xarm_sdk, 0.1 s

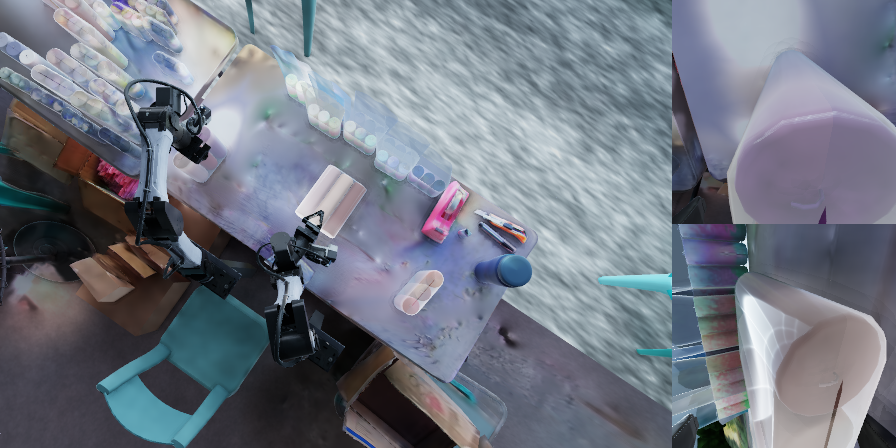R 329 -16 68, 89 -1 -46, -46 -2 -89, 92. L 296 407 171, 2 -1 -100, -2 -100 1, 92. Camera 228 -160 1422, 9 7 -99, 56 -83 0
right.set_servo_cartesian([329.5, -15.9, 68.4, -117.2, -1.3, -90.0])
right.set_gripper_position(849)
left.set_servo_cartesian([295.9, 406.7, 170.6, 179.4, -1.4, -1.4])
left.set_gripper_position(850)

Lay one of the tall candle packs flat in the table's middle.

right.set_servo_cartesian([319.5, -11.6, 57.7, -118.9, -0.6, -88.5])
right.set_gripper_position(850)
left.set_servo_cartesian([291.5, 399.5, 162.6, 179.4, 1.1, -2.4])
